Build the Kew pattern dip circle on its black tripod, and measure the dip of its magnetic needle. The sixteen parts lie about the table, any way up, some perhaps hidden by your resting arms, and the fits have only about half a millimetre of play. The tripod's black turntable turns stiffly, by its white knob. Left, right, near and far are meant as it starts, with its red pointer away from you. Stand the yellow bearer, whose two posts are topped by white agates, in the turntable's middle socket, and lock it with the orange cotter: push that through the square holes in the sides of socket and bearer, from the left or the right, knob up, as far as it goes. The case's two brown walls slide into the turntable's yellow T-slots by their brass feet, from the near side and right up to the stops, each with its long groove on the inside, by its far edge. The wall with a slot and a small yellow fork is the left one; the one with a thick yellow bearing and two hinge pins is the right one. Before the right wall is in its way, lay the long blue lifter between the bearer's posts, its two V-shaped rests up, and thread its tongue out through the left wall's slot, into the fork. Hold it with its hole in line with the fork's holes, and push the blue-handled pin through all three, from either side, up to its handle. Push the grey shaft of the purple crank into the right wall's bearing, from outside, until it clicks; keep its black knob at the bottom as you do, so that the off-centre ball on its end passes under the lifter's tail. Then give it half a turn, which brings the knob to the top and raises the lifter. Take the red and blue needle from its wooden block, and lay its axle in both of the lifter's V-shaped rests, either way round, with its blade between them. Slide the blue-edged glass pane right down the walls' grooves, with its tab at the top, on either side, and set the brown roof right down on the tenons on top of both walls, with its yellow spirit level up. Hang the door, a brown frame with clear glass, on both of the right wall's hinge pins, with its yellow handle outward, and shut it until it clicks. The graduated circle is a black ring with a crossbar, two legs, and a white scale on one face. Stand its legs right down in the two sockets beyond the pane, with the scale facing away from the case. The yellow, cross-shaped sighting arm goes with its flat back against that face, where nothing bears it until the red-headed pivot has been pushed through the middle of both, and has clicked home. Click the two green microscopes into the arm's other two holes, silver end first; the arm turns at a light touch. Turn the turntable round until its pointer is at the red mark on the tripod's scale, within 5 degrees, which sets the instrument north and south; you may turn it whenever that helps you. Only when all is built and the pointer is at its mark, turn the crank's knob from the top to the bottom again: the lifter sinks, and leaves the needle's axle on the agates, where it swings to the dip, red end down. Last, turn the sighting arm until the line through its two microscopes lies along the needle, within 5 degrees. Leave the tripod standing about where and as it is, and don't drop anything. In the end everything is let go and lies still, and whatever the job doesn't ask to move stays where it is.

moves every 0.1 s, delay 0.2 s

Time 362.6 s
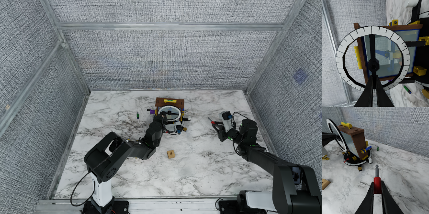C551 R567689374448537577583500556014 L499683387522508597494600494008

L502492501508501495493
L502489500507501494493
L502486500507501494493
L501484499507501494493
L501483499507501494493
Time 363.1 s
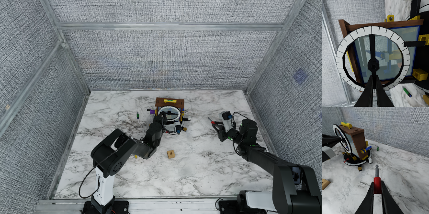C551 R567689374448537577583500556014 L499687390521506598492600495008

L501484499507501494493
L501484499507501494493
L501486499506501494493
L501489499505501495493
L501492499503501497493
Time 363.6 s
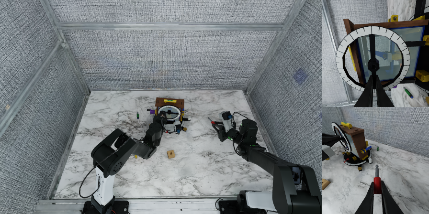C551 R567689374448537577583500556014 L499685390521503598495600498008

L501496499
hold
hold
hold
hold
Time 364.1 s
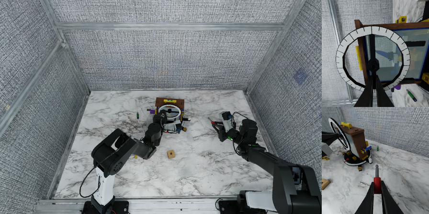C551 R567689374448537577583500556014 L499683390522499598498600502008

L500504501
L500508502501500500493
L498516500500500500493
L496522498498499499493
L496512500500499499493
L499498503503499497493
L500494504503499498493
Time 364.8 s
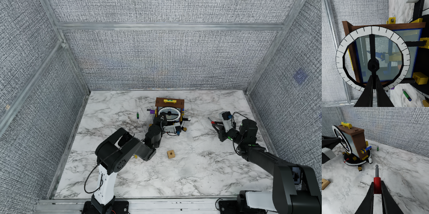C551 R567689374448537577583500556014 L499688389522500597497600500008

L500495504502499498493
L500495504
L500496504
L500497504
L500497504
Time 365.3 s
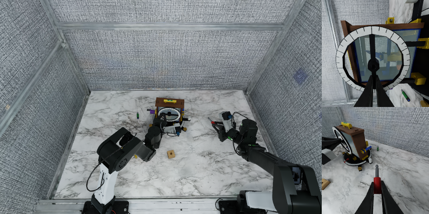C551 R567689374448537577583500556014 L499689389522499598498600501008

L500497504
L500497504
L500497504
L500497504
L500497504
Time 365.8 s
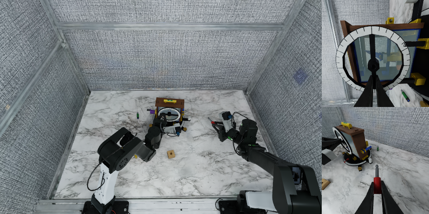C551 R568689374448537577583500556014 L499689389522499597499600502008

L500497504
L500497504
L499498503
L498499502
hold
hold
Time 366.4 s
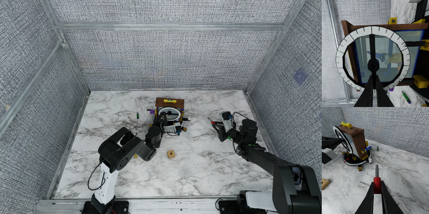C551 R568689374448537577583500556014 L499688390522498598499600503008

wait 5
L500501499
L499502499
L499502499
L500502499
L499502499
L499502499
L499502499
L499502499
L499502499
L499502499
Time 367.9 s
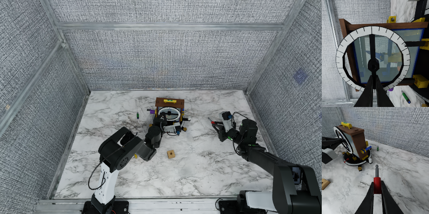C551 R568689374448537577583500556014 L499689390522498598499600502008

L499501499
L499501499
hold
L499502499
L499502499
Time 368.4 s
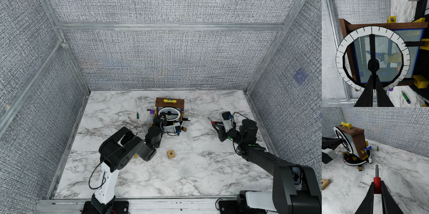C551 R568689374448537577583500556014 L499689390522497598500600503008

L500502499
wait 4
L500501499
hold
L500502500
hold
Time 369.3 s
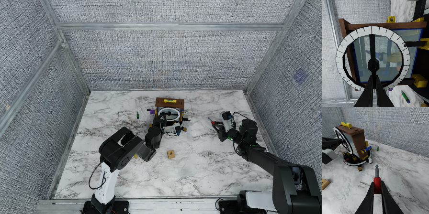C551 R568689374448537577583500556014 L499689390522498598499600502008

L501501500
L500501500
hold
L500502500
L500502500
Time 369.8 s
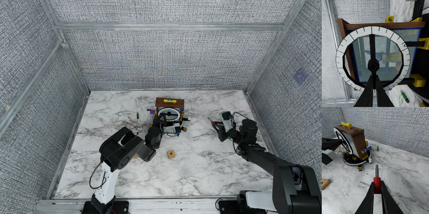C551 R568689374448537577583500556014 L499690390522498598499600503008

L500503500
L500503500
L500503500
L500504501
L501505501
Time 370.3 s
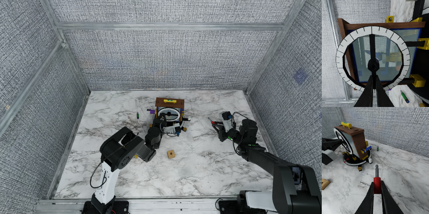C551 R568689374448537577583500556014 L499690390522497598500600503008

L500500500500500500493
hold
hold
hold
L500503500499500501493
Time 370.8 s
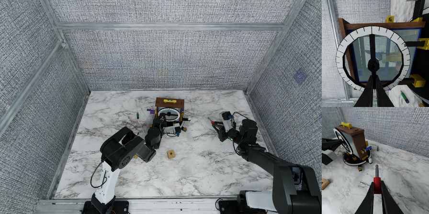C551 R568689374448537577583500556014 L499691390522497598500600503008

L499506500498500502493
L499509500497500503493
L498512500496499504493
L498515500495499505493
L498517500495499506493
L500519499494500506493
L502521498494501506493
L502521498494501506493
L500521499494500506493
L498521500494500505493
L497523500494499506493
L495525501494498506493
L497526500494499507493
L498526499494499507493
L501523498494500506493
L504522497495501505493
L504520496495501505493
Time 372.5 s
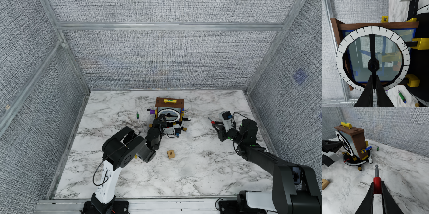C551 R568689374448537577583500556014 L499693390522498598500600503008

L501519498495500505493
L498516500496499505493
L496517501496498505493
L494518501496498506493
L495518501495498506493
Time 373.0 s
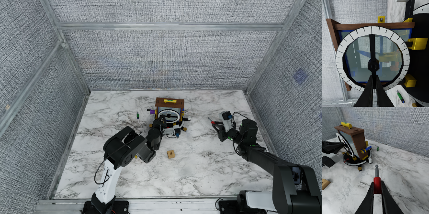C551 R568689374448537577583500556014 L499694390522498598500600502008

L497516500496499506493
L499515499496499505493
L499512499497499504493
L500509500498500503493
L500506500499500502493
L501503500
L502500500500500501493
L502499500
